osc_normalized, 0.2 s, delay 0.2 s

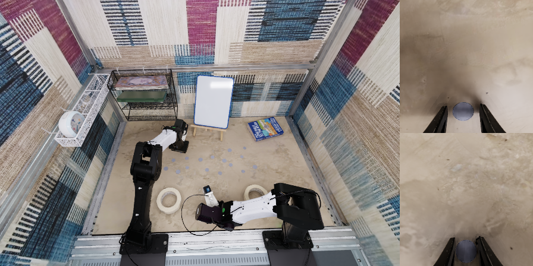R 146 18 14, 51 21 -83, 36 -93 -1, 24. L 480 167 14, 24 -7 -97, -27 -96 0, 40. Camera -120 55 908, 63 0 -78, -3 -100 -2

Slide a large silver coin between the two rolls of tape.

[-0.006, -0.009, 0.005, 0.000, 0.000, 0.000, 0.50, 0.000, 0.000, 0.000, 0.000, 0.000, 0.000, 0.14]
